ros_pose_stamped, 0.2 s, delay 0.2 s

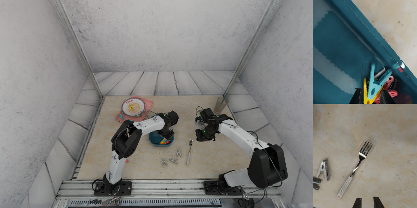R 244 -204 118, 10 18 -98, 19 -97 -16, 16. L 299 -2 55, 13 -11 -99, -68 -74 0, 20. Camera -139 59 879, 67 0 -74, 0 -100 -1
right_pose: {position: {x: 0.2442, y: -0.2043, z: 0.1176}, orientation: {x: -0.991, y: -0.090, z: -0.057, w: 0.085}}
right_gripper: {position: 0.0156}
left_pose: {position: {x: 0.2989, y: -0.0023, z: 0.0545}, orientation: {x: 0.928, y: -0.363, z: 0.081, w: 0.029}}
left_gripper: {position: 0.0200}

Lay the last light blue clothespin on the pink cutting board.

right_pose: {position: {x: 0.2442, y: -0.2040, z: 0.1182}, orientation: {x: -0.991, y: -0.091, z: -0.057, w: 0.086}}
right_gripper: {position: 0.0150}
left_pose: {position: {x: 0.3006, y: -0.0076, z: 0.0571}, orientation: {x: 0.926, y: -0.366, z: 0.089, w: 0.038}}
left_gripper: {position: 0.0204}
